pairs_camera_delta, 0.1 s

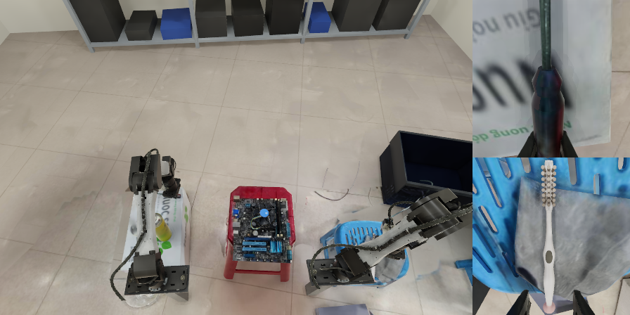R 577 382 1034, 3 57 82, 96 22 -19, 39. L -308 191 1307, 2 57 82, 14 -81 56, 20. Camera 1423, -2 -56 -83

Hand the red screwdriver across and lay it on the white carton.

R: position x=-1 y=+0 z=+0 rotation rx=-0.1 ry=-0.1 rz=+0.7 grip=-1 | L: position x=+1 y=+1 z=+0 rotation rx=-0.1 ry=+0.1 rz=-0.1 grip=-7
